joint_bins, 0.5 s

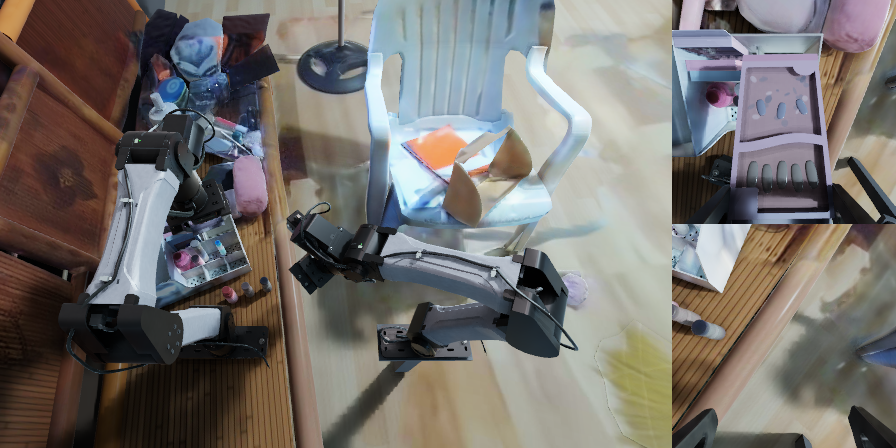R joints 64 66 48 -41 11 16, 151 18 141, 38 36 -85, 70 -71 1, 92. L joints -1 70 80 -92 -3 -26, 197 237 234, 13 6 -99, 42 -91 0, 65. Camera -170 -28 856, 50 0 -87, 0 -100 0

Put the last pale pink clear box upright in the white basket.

128 128 128 128 128 128 254 146 163 127 138 140 150 178
